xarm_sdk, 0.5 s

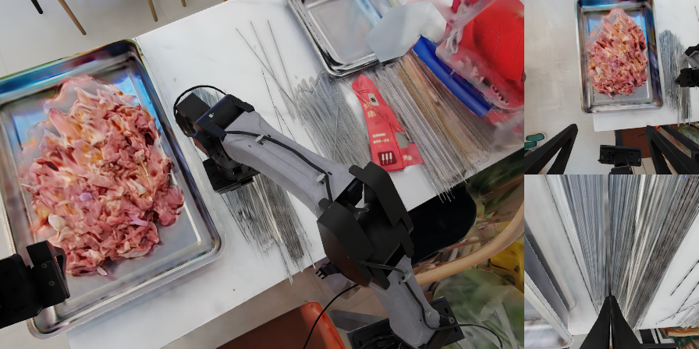R 384 -17 46, -4 -2 -100, 9 -100 2, 2. L 276 278 306, 46 1 -89, 2 -100 0, 92. Camera 154 12 751, 31 -11 -94, -32 -95 1
right.set_servo_cartesian([384.5, -17.1, 46.1, 178.9, 2.3, 5.4])
right.set_gripper_position(21)
left.set_servo_cartesian([275.8, 277.7, 305.7, -179.7, -27.3, 1.1])
left.set_gripper_position(849)

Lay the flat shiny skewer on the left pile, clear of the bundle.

right.set_servo_cartesian([387.9, -7.3, 25.1, 179.6, 1.1, 4.4])
right.set_gripper_position(0)
left.set_servo_cartesian([275.7, 277.7, 305.9, -179.7, -27.3, 1.0])
left.set_gripper_position(850)
